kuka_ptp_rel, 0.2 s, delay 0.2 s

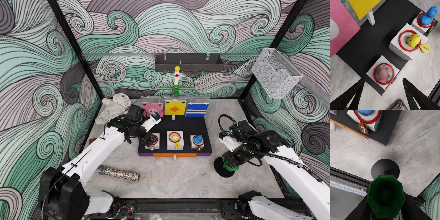R joints 18 64 61 -80 -1 -6, 172 -242 167, 12 6 -99, 41 -91 0, 51. L joints -22 82 66 -46 15 24, 307 133 166, 34 -41 -85, -76 -65 1, 80. Camera -55 59 792, 65 0 -76, 0 -100 0

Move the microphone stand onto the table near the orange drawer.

R: PTP_REL {A1 8.99, A2 1.99, A3 0.13, A4 1.44, A5 1.43, A6 9.85}
R: GRIP(9.2)
L: GRIP(80.3)
